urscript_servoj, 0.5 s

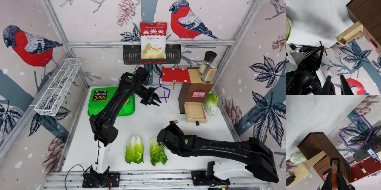R joints 66 75 45 -23 64 -86, 255 -110 179, 92 -13 -36, 34 69 64, 10. L joints -31 119 134 -83 44 -85, 322 -22 290, -12 -73 -67, 74 -52 43, 15. Camera -130 67 884, 66 0 -75, -2 -100 -1
servoj([1.1473, 1.3131, 0.7824, -0.4081, 1.1154, -1.5021]) # right
rq_move(227) # right
servoj([-0.5336, 2.0685, 2.3451, -1.4531, 0.7730, -1.4826]) # left
rq_move(213) # left

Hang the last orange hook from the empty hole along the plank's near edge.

servoj([1.1235, 1.5744, 1.0434, -0.4029, 1.2308, -1.7160]) # right
rq_move(255) # right
servoj([-0.5133, 2.1061, 2.3042, -1.4837, 0.9362, -1.6093]) # left
rq_move(215) # left
